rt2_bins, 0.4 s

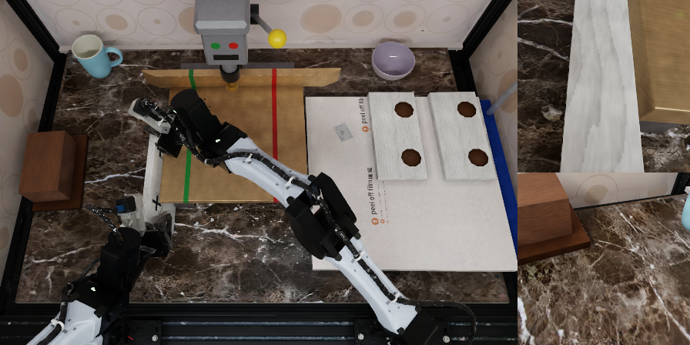R 445 251 125, 30 86 -42, 95 -30 6, 0. L 246 227 64, 81 -17 -57, 0 -96 28, 57. Camera -6 -15 942, 39 1 -92, 0 -100 -1

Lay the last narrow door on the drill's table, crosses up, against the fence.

0 128 128 128 128 128 128 255 128 129 128 128 128 129 255
